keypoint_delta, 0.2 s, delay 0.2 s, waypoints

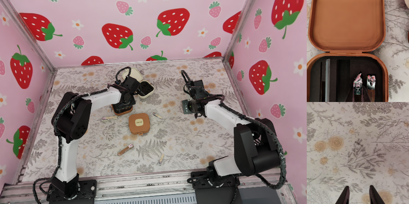R 163 757 481, -9 85 52, 99 0 17, 29. L -177 823 546, -18 89 43, 93 1 37, 10. Camera 849, -2 83 56, 100 2 0

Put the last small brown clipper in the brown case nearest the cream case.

R501500500495499500503499501 L500498501496498500505498504
